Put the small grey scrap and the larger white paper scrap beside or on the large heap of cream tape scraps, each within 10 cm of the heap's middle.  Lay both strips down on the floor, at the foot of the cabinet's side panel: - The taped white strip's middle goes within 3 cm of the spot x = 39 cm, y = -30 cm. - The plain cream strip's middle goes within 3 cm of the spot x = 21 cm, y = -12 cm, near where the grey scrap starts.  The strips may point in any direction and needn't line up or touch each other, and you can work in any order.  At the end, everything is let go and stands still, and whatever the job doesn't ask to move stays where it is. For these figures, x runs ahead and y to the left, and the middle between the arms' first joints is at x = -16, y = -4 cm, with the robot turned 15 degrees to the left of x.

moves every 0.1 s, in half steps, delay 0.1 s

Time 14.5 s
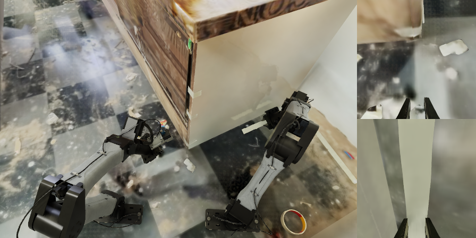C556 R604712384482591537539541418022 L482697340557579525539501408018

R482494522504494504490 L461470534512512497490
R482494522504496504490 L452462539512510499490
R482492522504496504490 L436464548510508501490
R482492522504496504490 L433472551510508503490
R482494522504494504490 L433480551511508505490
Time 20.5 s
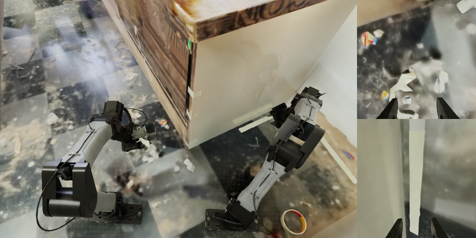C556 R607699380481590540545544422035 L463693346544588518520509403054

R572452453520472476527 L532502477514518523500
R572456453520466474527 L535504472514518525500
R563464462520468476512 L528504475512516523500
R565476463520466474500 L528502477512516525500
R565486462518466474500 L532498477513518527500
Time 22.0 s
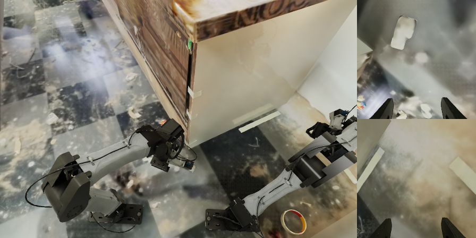C556 R645692356496583555589528465062 L491696327516598512459517411059

R555516466512472481500 L543490506508526517500
R561516466514468477500 L545490508506532520500
R551516471512474481500 L543490510506528518500
R557518466512472479500 L547492507499532514500
R559518466512470477500 L549492507493534513500
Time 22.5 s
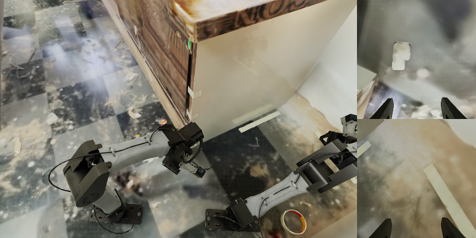C556 R656692350500581559597515479062 L500696325508599509443512419059

R552520473512474481500 L549494507495530509500
R546522473510476481500 L545498506495530509500
R540520478510478483500 L537498506495526507500
R538518480509478485500 L537498510495524507500
R530520483507484489500 L527498509496520504500
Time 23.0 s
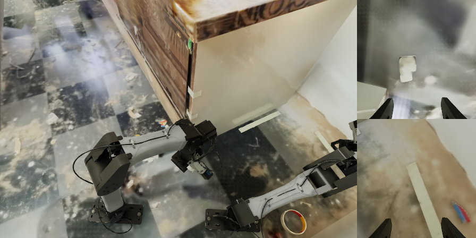C556 R667692344503577563600500495062 L508696325501600502428502430059

R527526485507486491500 L525504510498516502500
R521528490506488495500 L521510508498514502500
R519528492506490497500 L519512508498512502500
R519530490506492497500 L519512508500512502500
R515530490506492499500 L519508508500510500500
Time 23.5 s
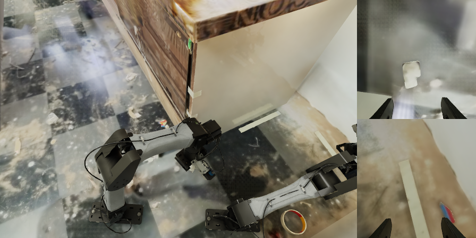C556 R672693342505576565600491503062 L511699326498600499424498436059

R509530493504494502500 L515508509502508500500
R506532497505496506500 L509510509
R502530500503498506500 L509508509
R502528498503500508500 L505508506
R500526498503500508500 L500508504
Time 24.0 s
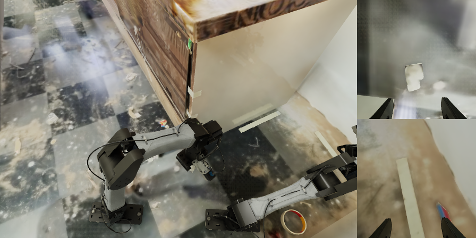C556 R673694342504576565599489506062 L512700326499600499422498437059

R500526498503500508500 L500508504
R500526498503500508500 L500508504
R500526498503500508500 L500508504
R500526498503500508500 L500508504
R500526498503500508500 L500508504
R500528498503500508500 L500506504
R500524498503500506500 L500502504
R500514496
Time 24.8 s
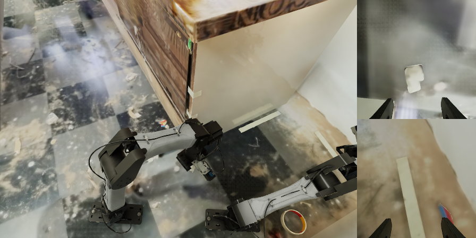C556 R673696342503576565599491506062 L512701326498600499421498439059

R502504496
R500506496
R502506496
R502506496
R502506496
R502506496
R502506496
R502506496
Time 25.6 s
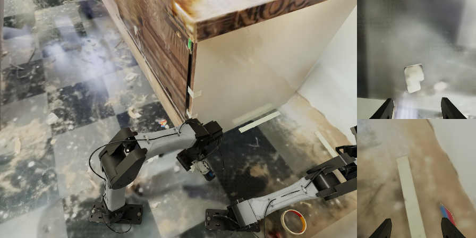C556 R673696342503576565599491506062 L512701326497600499421497439059

R502506496
R502506496
R502506496
R502506496
R502506496
R502506496
R500506498
R500506498
R500506498
R497520494500500504500
R497532492
R495556488497498508500 L500514498500496500500
R490574485495498513500 L502528498500492500500
R491560489495498511500 L495528494498492502500
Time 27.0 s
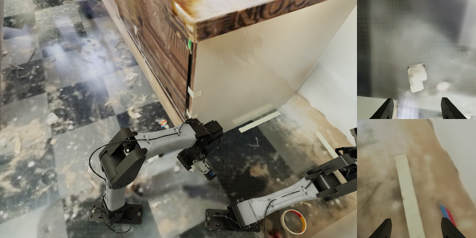C556 R674700341502575566599491506062 L513701328500600501421500439059

R489558491495498511500 L487544487495492507500
R491552495497498508500 L482552484495490509500
R491550495497498506500 L482556482495490509500
R492550497497500506500 L480550480495492509500
R492546497497500506500 L480542482495492507500
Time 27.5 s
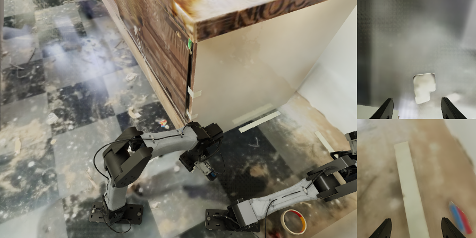C556 R673707341499576565600495508062 L515707328501600502423502437059

R490542499497500506500 L480538484495494507500
R490538499497500506500 L480532484495494509500
R488536499497500506500 L480532484495494509500
R490536501497500506500 L480532484495496507500
R488536501497500506500 L480530484495496507500
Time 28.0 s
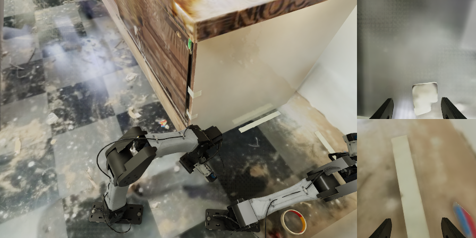C556 R674711341499576565600495508062 L515711328501600501424501436059

R488534503497500506500 L478528482495496507500
R488534503497500506500 L480528484495496507500
R488530503497500506500 L480524484495496507500
R486530503497500506500 L480520484495496507500
R486530501497500508500 L480518484495496507500
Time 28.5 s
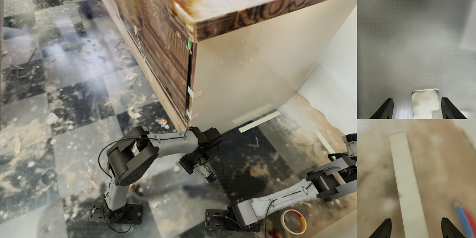C556 R674712341499576565600494508062 L515714328500600501424501435059

R486530499497500508500 L480516484495496507500
R486530499495500509500 L480516484497496506500
R486530501495500509500 L480516484497496506500
R486530501495500509500 L480516484495496507500
R488530501495500507500 L480514484495496507500
R488530499495500507500 L482514484497496506500
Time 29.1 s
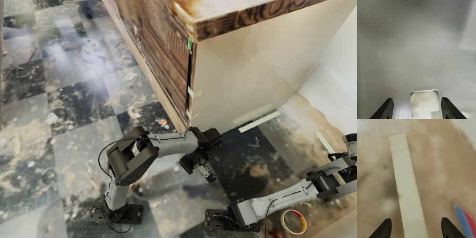C556 R674712341499576565600494508062 L515714328500600501424501435059

R486530499495500509500 L482514484497496506500
R486530499495500509500 L482514484495496507500
R488530499495500509500 L481514486495496507500
R488530499495500507500 L483514486497496506500
R488530499495500507500 L483514486497496506500
R486530499495500509500 L481514486497496506500
R488530499495500507500 L481514486495496507500
R488530499495500507500 L481514486495496507500
R486530499495500509500 L483514486497496506500
R486530499495500509500 L483514486497496506500
R486530499495500507500 L481514486497496506500
R488530499495500507500 L481514486495496507500
R486530499495500509500 L481514486495496507500
R486530499495500509500 L483514486497496506500
R486530499495500507500 L483514486497496506500
R488530499495500507500 L481514486495496507500
R486530499495500509460 L481514486495496507460
R486530499495500509460 L481514486497496506460
R488530499495500507460 L483514486497496506462
R490528497495500507475 L483514486495496507468
R488528497493500507476 L481514486495496507468
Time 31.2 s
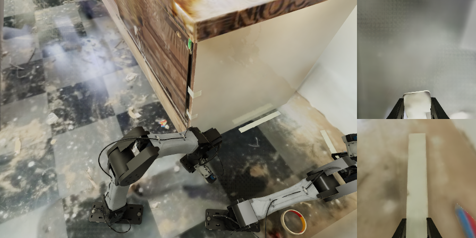C556 R674712341499575566600495508025 L515714328500600501424501435033

R488528499493500507476 L483514486497496506468
R490528499494500505476 L483514486497496506490
R490500499496502504490 L487484489498496502490
R486472497496504504490 L491456491500496500490
R478448502498504502490 L489428495502494498490
R473424507500504500490 L492404503508490495490
R461408508500510496490 L472406501511484493490
R450400507501514492490 L447422495512480495490
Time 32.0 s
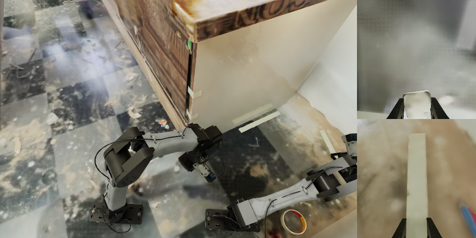C556 R672711341497575566600497507025 L513708327497600500424497435033

R441404510499516492490 L422440486510476501490
R423428512498518500490 L404468487510470503490
R411456511499520506490 L401486498512466499490
R402474508497522510490 L402496502514464497490
R400482506497524512490 L406496509510466495490
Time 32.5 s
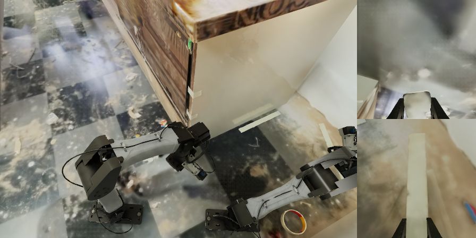C556 R659698342506574567600494497025 L500697326500600508433506426033

R402482508499524512490 L405496513506468497490
R404484507499524512490 L407500517502470498490
R404486507499526512490 L409502517498472498490
R404490507501528512490 L409502517494474499490
R406490507501528512490 L411502515490476499490
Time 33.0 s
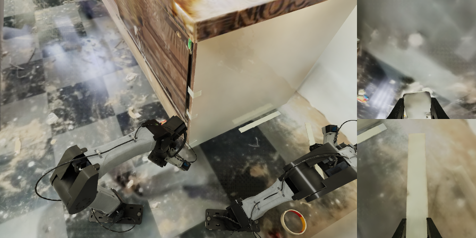C556 R640697343510575566599500485025 L483695331500599512451511413033

R406492509501530514490 L417506518486478497490
R409494511501532514490 L426508525484480498490
R409496511501534514490 L433508533484480498490
R410498509502536516490 L437504536486482497490
R412498507504538516490 L438498540487480495490
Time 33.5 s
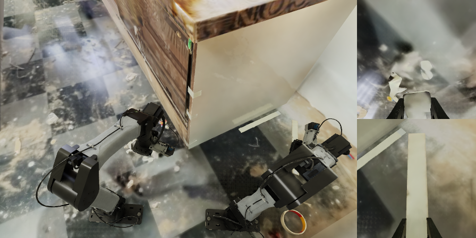C556 R622697347515574566596507471025 L466696341498600506469505405033

R416500506504538516490 L435494538489480495490
R416500506506540516490 L437500536489482495490
R416502506506542516490 L439504534489482495490
R420502504506542518490 L441506532489482495490
R424502501508544517490 L454528519489486495490
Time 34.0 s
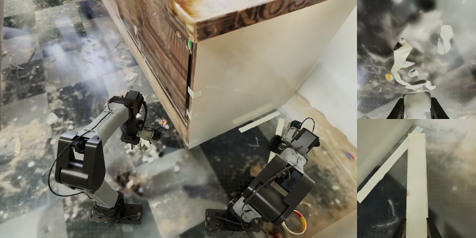C556 R603697351519573566589516456025 L452697351498600500485500401033

R426502501510546517490 L466548505491490495490
R428502499510544515490 L478560496491492495490
R429502495512546515490 L486556483489494495490
R433502491514548515490 L494550477489496495490
R441500488514546515490 L498540478494498497490
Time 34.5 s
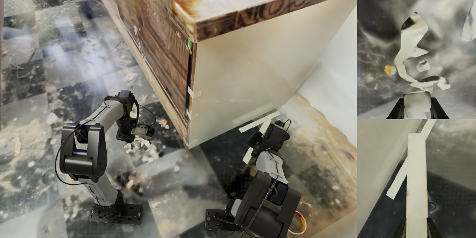C556 R584697354523571567578528444025 L445704356498600499492498400033

R444502479516546517490 L500534478494498497490
R441502474516546517490 L500530476492498497490
R449504471515544515490 L500528476492498497490
R451500467518544516490 L500526476492498497490
R448502459518546516490 L499524474492498497490
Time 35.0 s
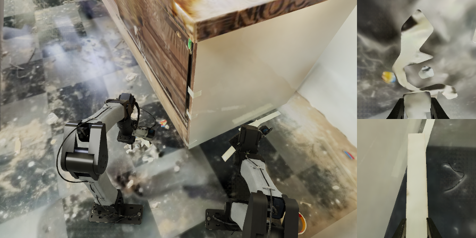C556 R567697353526569568563541434025 L445708356498600500492499400033

R458500462517542514490 L499524474492498497490
R463514471519542512490 L499518474492498497516
R462528478517542510490 L497514474492498497516
R460538482515538511490 L500512476492498497514
R468534503517536508490 L500508476492498497500
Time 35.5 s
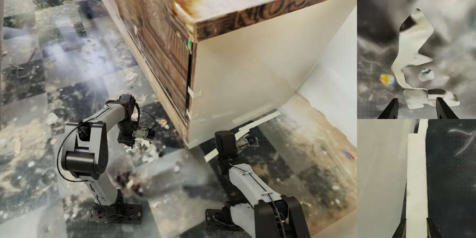C556 R552700350529567569549552430025 L445709356498600499492499400047

R470528523521534508490 L500506476494498497500
R488518517516526502490 L500506478494498497500
R496504520516522500490 L499476486500498496500
R497494532518516500490 L497448494505498493500
R497494526514512499490 L498444498507498493500
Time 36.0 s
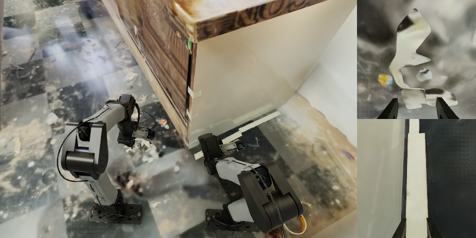C556 R545708352533565569538557427025 L445709356498600498492498400048

R500496518510508497490 L484428506512496495500
R500496516510506497490 L469422493508492495500
R497498514508506497490 L452422487506490495500
R499498508504504496490 L444422487508490495500
R497500506 L440426486508490495500
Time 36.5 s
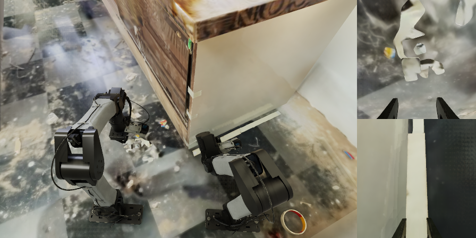C556 R544710357535562570536560429025 L439697354498600499497499400048

R496498504 L461448488506494495500
R496494500504502500514 L458452486506494497500
R496492498504502500514 L452452481502494498500
R498490498504502500512 L440444478502490498500
R499488492 L434446482502490498500
